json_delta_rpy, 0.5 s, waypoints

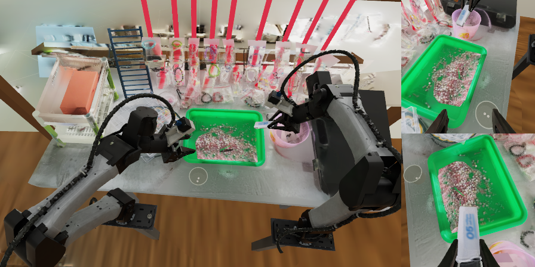R 320 -166 188, 7 63 -77, 97 -23 -10, 25. L 199 105 209, 33 -78 -53, -92 -40 2, 51. Camera -125 49 871, 48 3 -87, 10 -99 2

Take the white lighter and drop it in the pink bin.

{"right": {"position": {"x": 47.7, "y": -100.3, "z": 1.1}, "rotation": {"roll": -16.3, "pitch": -1.4, "yaw": -27.2}, "grip": 0.21}, "left": {"rotation": {"roll": 0.1, "pitch": -0.1, "yaw": 0.0}, "grip": 0.56}}
